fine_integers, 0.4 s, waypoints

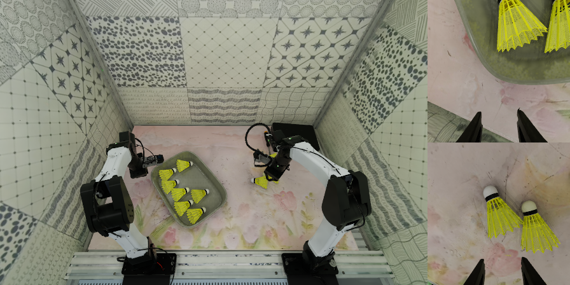R 328 -202 109, 4 8 -100, 76 -64 -2, 40. L 355 389 106, 23 0 -97, -91 -34 -22, 38. Camera -106 62 878, 63 0 -77, 0 -100 0
32827,-20209,10917,-27970,-12984,-1133,4012,35510,38938,10639,-24522,17194,-2857,3791

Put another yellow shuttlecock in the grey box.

34083,-17471,10203,-26162,-15749,-1580,4032,33870,41976,10667,-24392,17759,-2727,4120
